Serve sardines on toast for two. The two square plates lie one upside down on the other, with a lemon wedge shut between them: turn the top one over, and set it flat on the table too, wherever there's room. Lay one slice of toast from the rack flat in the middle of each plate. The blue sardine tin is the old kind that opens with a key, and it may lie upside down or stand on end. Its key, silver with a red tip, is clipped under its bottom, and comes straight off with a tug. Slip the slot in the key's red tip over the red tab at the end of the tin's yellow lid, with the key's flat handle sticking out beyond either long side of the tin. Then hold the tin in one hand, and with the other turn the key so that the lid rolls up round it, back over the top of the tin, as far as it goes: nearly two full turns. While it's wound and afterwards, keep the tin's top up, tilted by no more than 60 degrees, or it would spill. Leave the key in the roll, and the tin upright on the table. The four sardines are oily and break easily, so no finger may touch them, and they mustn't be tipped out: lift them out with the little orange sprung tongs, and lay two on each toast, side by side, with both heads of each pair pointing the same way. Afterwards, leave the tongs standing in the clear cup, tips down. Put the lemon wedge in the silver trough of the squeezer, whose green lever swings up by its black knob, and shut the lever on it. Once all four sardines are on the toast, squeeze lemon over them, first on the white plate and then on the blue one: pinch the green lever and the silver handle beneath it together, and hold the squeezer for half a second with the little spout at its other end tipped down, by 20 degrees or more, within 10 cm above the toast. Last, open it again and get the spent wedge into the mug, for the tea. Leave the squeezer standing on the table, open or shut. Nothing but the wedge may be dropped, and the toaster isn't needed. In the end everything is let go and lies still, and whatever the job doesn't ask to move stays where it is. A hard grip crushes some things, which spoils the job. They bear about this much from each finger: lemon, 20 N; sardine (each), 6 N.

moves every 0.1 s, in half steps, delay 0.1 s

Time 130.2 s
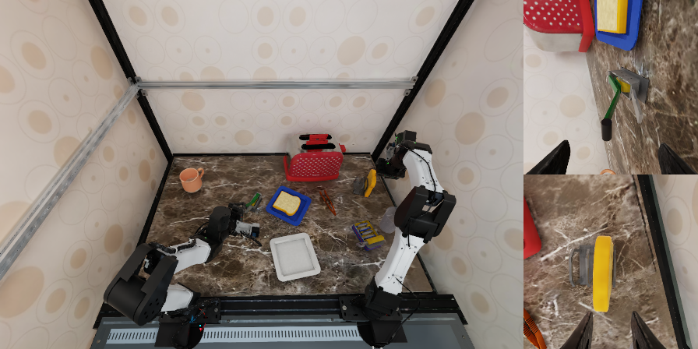C550 R630684404508593535596502473034 L479698365539547579478588459077

R503520507
R503518507
R503516507
R505506505
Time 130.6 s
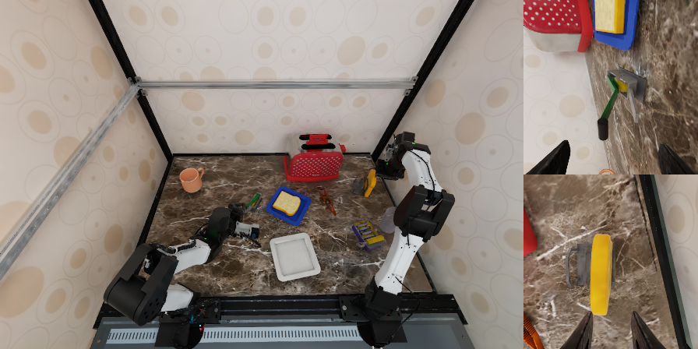C550 R631687404508594532596501473034 L479698365539546580478589459077

R503494505
R501490504
R501492504
R500496502
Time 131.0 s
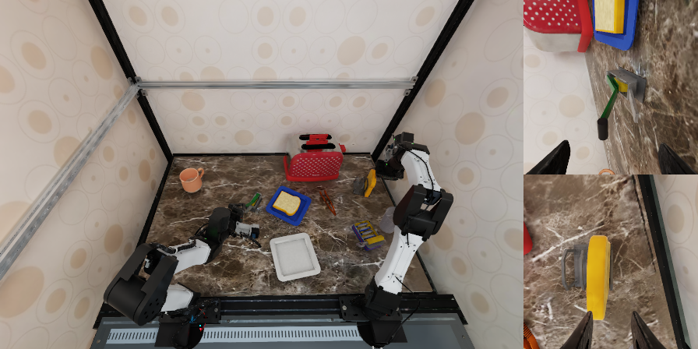C550 R632687404509594532596500473034 L479698365539546580478589459077

R498496500
hold
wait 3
R480504500499504496500
R461508501499506492500
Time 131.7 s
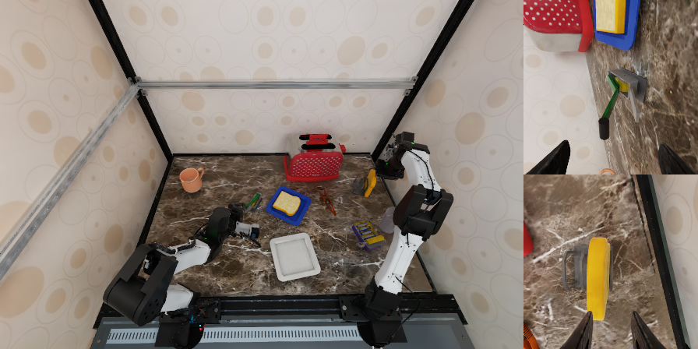C550 R632687405510594533596500472034 L479697365539546580478589459077

R461508501498506491500
R477508504501504494500
R505500507505504495500
R517508505505504495500
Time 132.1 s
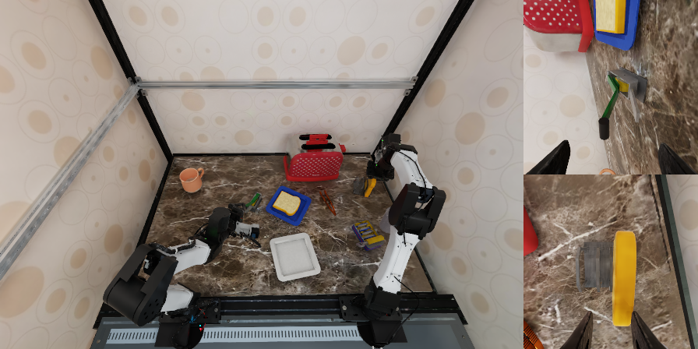C550 R625691406512594531596497472034 L479697365539546580478589459077

R518514501503504496500
R516516503
R516516503
R516518503
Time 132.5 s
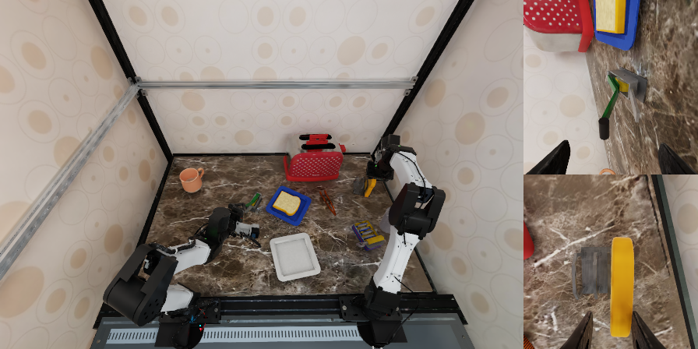C550 R626692407513594533596496471034 L479697365539546580478589459077

R514524501
R513528498
R511532496
R511530494494502501495
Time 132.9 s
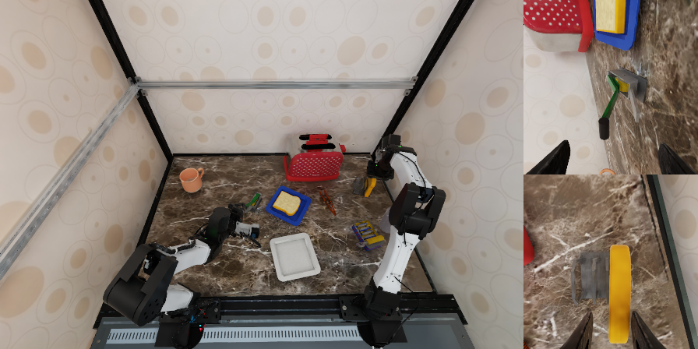C550 R627692408514593534596497471034 L479697365539546580478589459077

R509528494494502501495
R509526494494502501490
R509522494496502499490
R507522493496502499490
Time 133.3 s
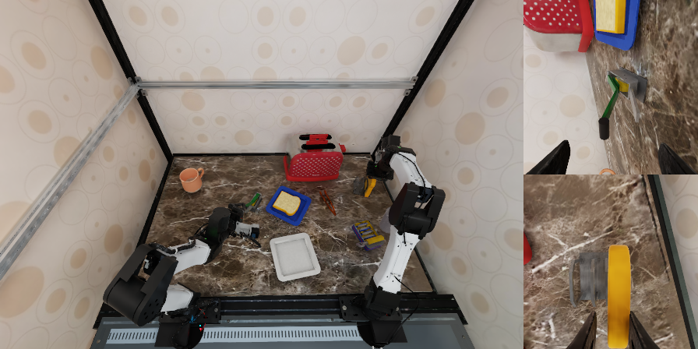C550 R627693408514593534596496471024 L479697365539546580478589459077

R505520493496502501490
R503512496496500501490
R500506498498500502491
R500504498498500500493
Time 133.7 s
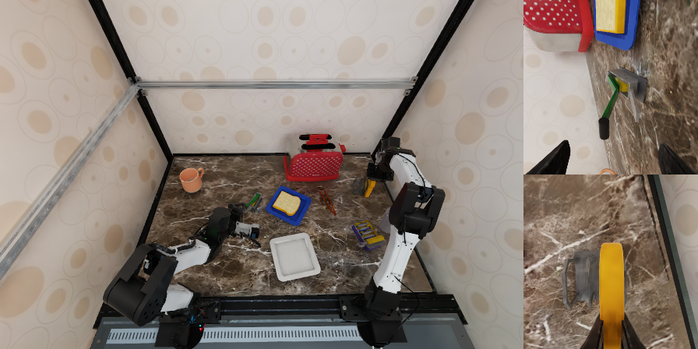C550 R628696408514594532595496470011 L479697365539546580478589459077

hold
hold
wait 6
R496484489496500501500
R492468476493500503500
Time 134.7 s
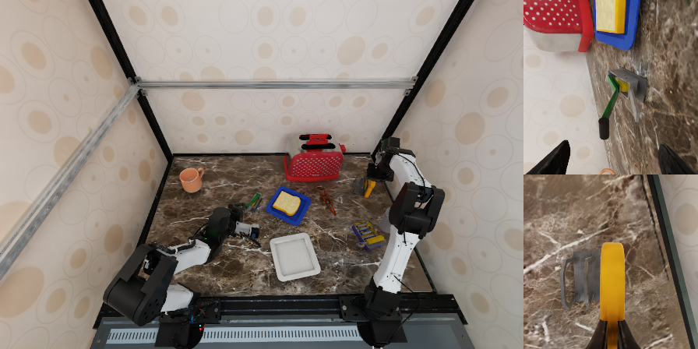C550 R628696407515594532595495470009 L479697365539546580478589459077

R487434459493500503500
R485404446
R479378427
R474354412506498501500
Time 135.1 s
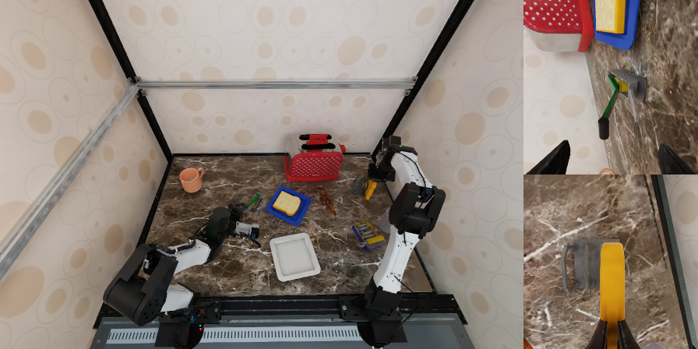C550 R627692401513596524595495470009 L479697365539546580478589459077

R436360405513492519500
R399388398513486539500
R369434393508480556500
R356462396505476564500
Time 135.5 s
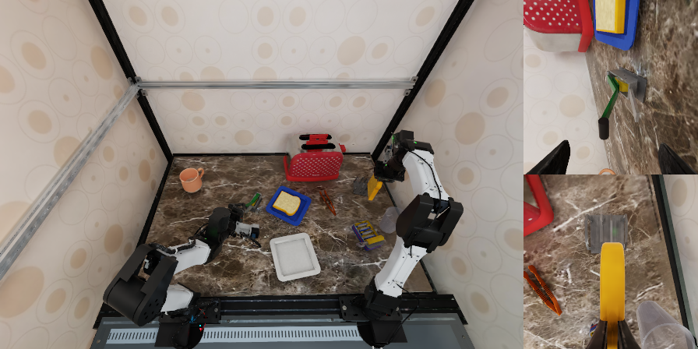C550 R617675387501596528596507474009 L479697365539546580478589459077

R352472400504476568500
R351468403508476569500
R349468405510476569500
R349470405512474569500
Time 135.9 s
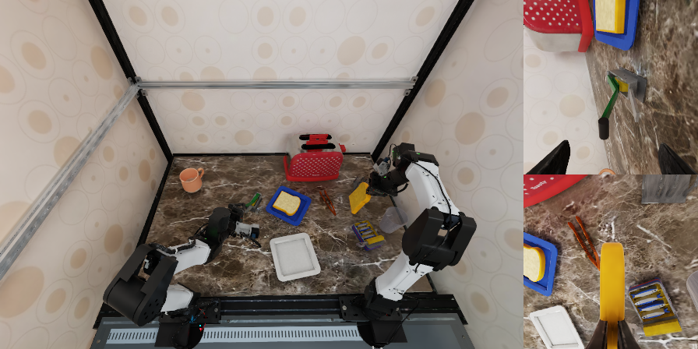C550 R598677371469592523591536480009 L479697365539546580478589459077

R355476412512474567500
R366480420514476566500
R373486428517476564500
R377488431519476562500
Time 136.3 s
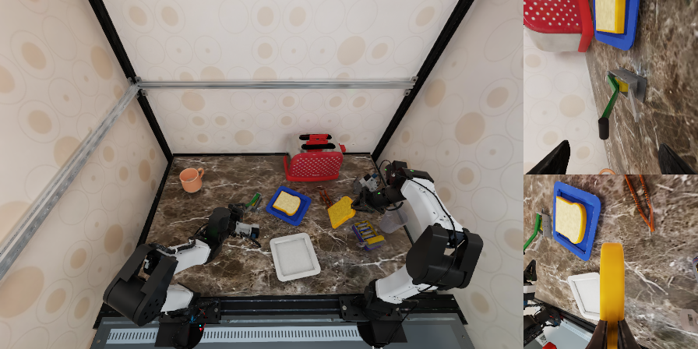C550 R580680356441579517578561485009 L479697365539546580478589459077

R380490433521476563500
R383490438523478563500
R385490440527478564500
R386490445529478564500
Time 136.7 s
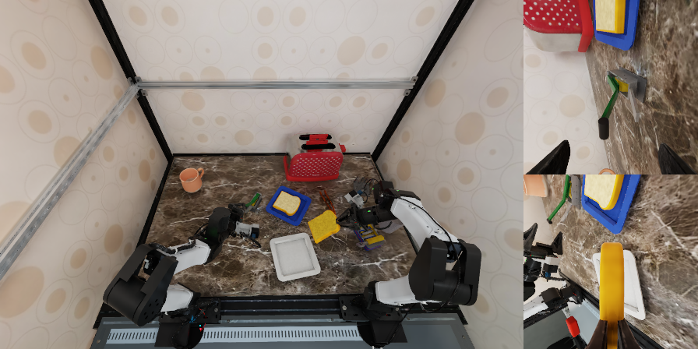C550 R563685344421561510560579492009 L479697365539546580478589459077

R390490443529478564500
R394492444527478564500
R417508452517484552500
R440522461507490540500
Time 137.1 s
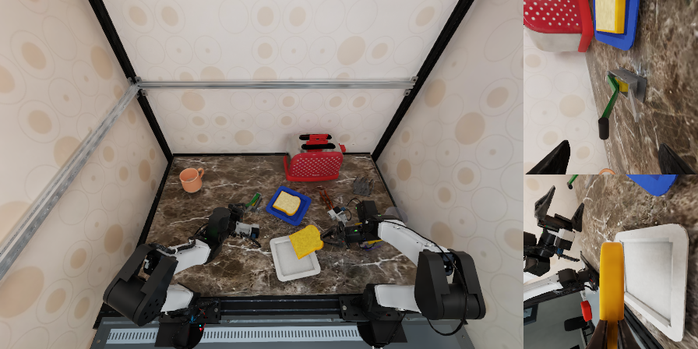C550 R548693331408540503540592498009 L479697365539546580478589459077

R467516482505496527500
R481508492502496521500
R487490502507496516500
R490480500510494514500
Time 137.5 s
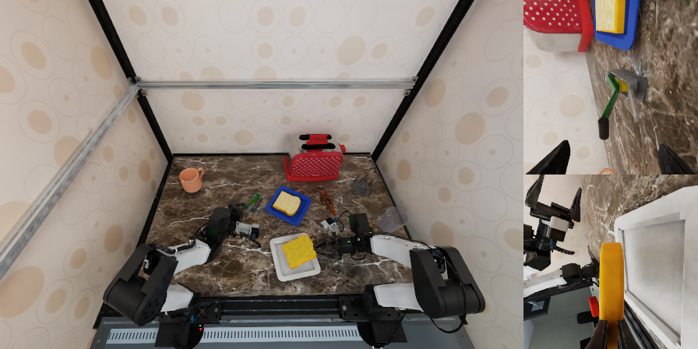C550 R545700328406535502534594494009 L479697365539546580478589459077

R491476496510494512500
R491478492508494512500
R491478492508494512500
R491478492508494512500
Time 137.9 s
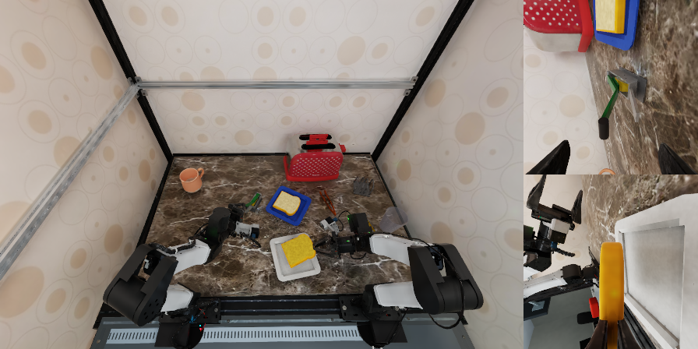C550 R545699329406533503533594495009 L479697365539546580478589459077

R494480491506496509500
R495486493505496507500
R497490495503498505500
R498496500
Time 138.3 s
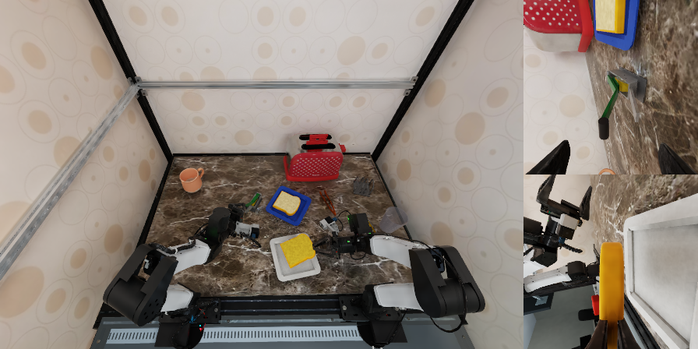C550 R544697328404529501529596498009 L479697365539546580478589459077

hold
hold
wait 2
R504532499500506500500
R507562497500514500500
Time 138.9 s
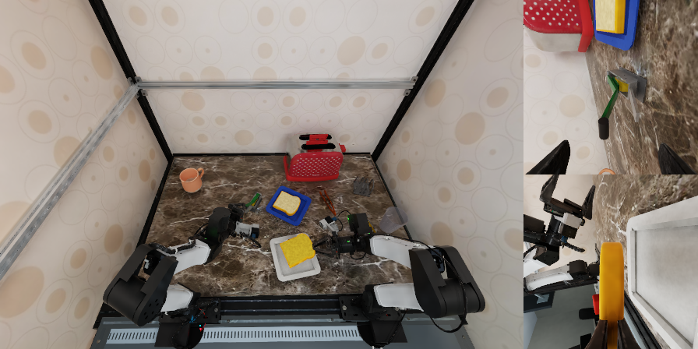C550 R544697328404529502528596499009 L479697365539546580478589459077

R506566499498514500500
R504548513502512498500
R502524531513508498500
R502514531513506496506
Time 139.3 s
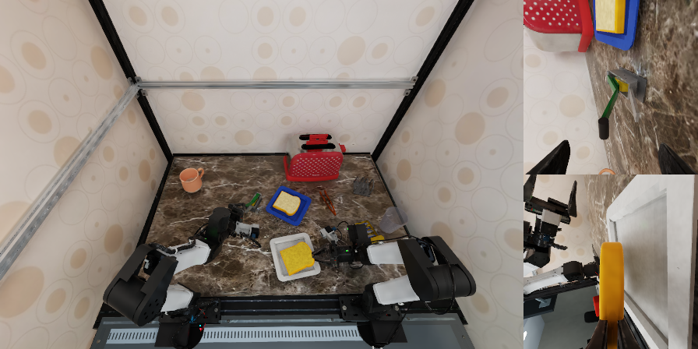C550 R544706325404527504527596494009 L479697365539546580478589459077

R505512519507506495506
R503510515505506495500
R504510511503506494500
R504512511501504494500
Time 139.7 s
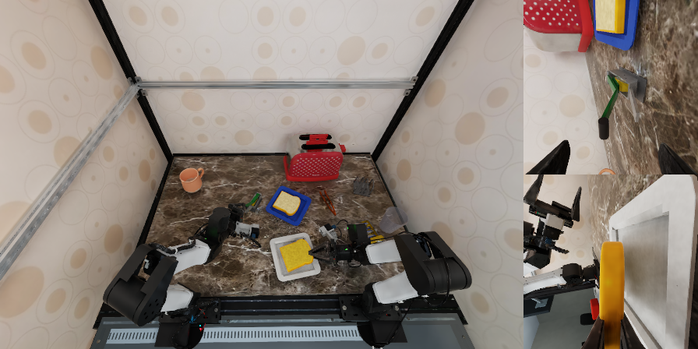C550 R544706326404527505527596497013 L479697365539546580478589459077

R506512511501504494500
R501518508499504482513
R497522508500502469513
R494522509499502459516
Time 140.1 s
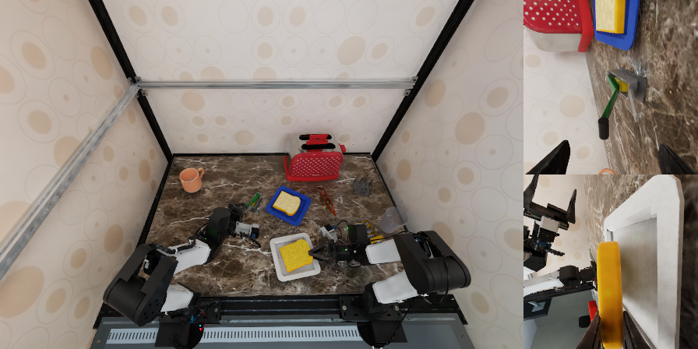C550 R544708326406533506532594495025 L479697365539546580478589459077

R494522509498502453510
R497526506497504451506
R500532502493504448500
R516522501493506460500
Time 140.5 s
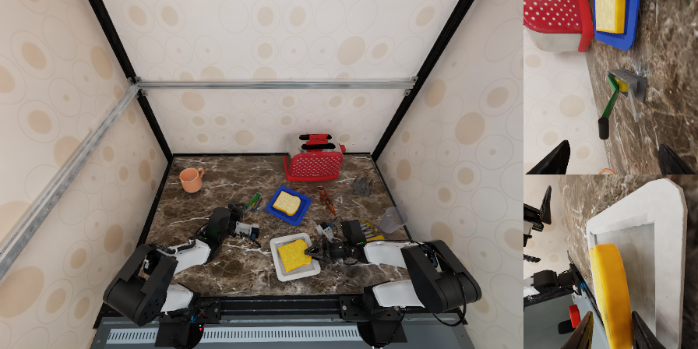C550 R541711327415552505552586498034 L479697365539546580478589459077

R528510505495508473500
R534500504497506485500
R526496503498504491500
R520494500499500494500
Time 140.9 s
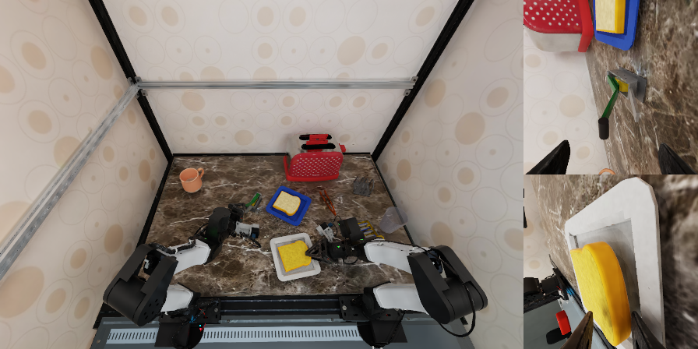C550 R545712327420560506560580494034 L479697365539546580478589459077

R519492497
R521490498
R520488500
R519488497
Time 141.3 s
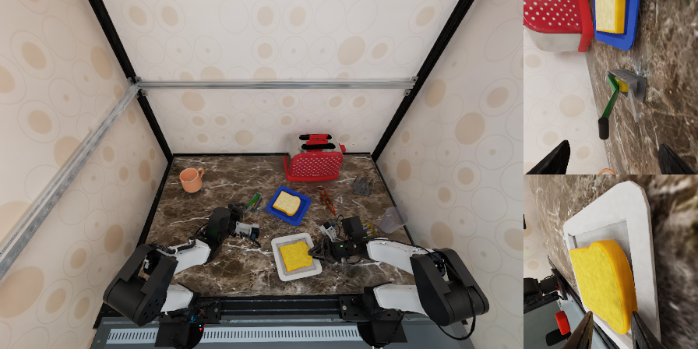C550 R547711327421561506561579494034 L479697365539546580478589459077

R513490498
R507490497
R502490498
R500490498
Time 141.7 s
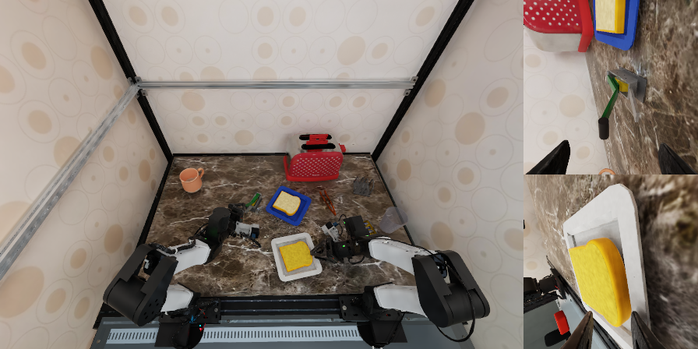C550 R549711327422562506561579494034 L479697365539546580478589459077

R500490500
R500490500
R499490504
R499492504
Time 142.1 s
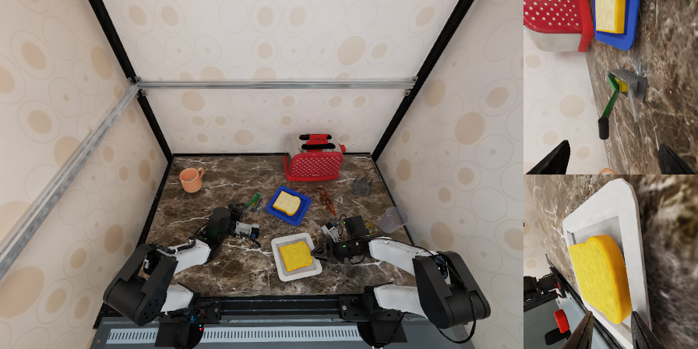C550 R549710326422562505562579494034 L479697365539546580478589459077

R499496504
hold
hold
R496480497498500500505
R495462495496500499505
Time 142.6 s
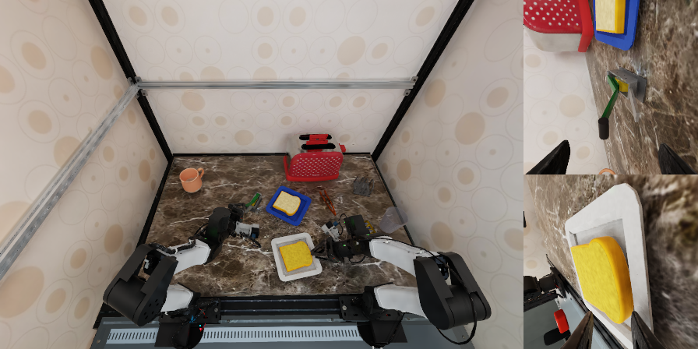C550 R549709327422562505562579494036 L479697365539546580478589459077

R512458533515504486500
R534466569529510473500
R553484607548516460500
R567492634563518455500
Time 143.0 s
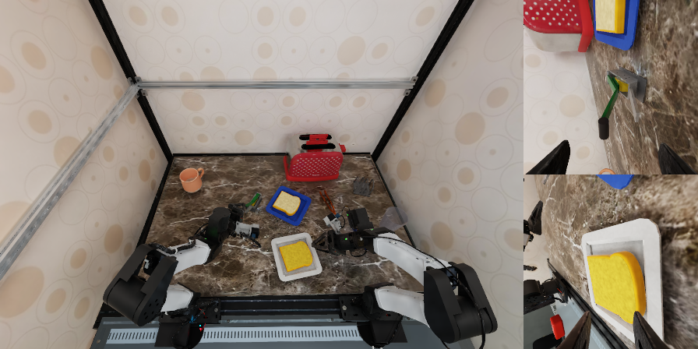C550 R551701336426565516567575503038 L479697365539546580478589459077

R571494645572518452500
R573490656576518451500
R572484660578518449500
R572476664582518450500
